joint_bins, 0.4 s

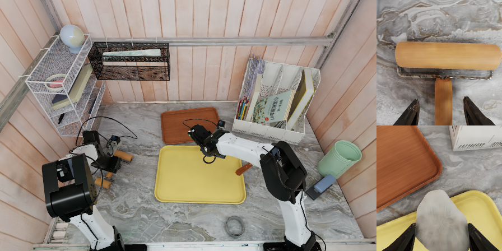R joints 41 122 91 -42 36 59, 411 -73 74, 57 -28 -77, -41 -91 3, 64. L joints 18 101 57 -29 11 35, 350 388 25, 33 -10 -94, -31 -95 -1, 56. Camera -120 62 880, 63 -1 -78, -1 -100 0

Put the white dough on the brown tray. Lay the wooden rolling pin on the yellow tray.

128 128 128 128 128 128 65 128 128 128 128 128 128 160
